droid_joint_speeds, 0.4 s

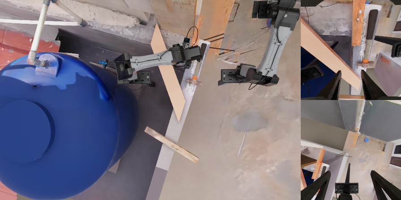R joints -12 77 99 -84 -6 -10, 274 -350 313, 47 1 -88, 0 -100 -1, 92. L joints -77 93 77 -69 0 -63, 67 12 134, 2 -7 -100, -25 -97 6, 47. Camera -122 -3 1400, -1 15 -99, 0 -99 -15

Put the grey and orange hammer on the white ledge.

[0.00, 0.00, 0.00, 0.00, 0.00, 0.00, 0.00, -0.14, 0.25, 0.11, 0.15, 0.05, -0.11, 0.50]
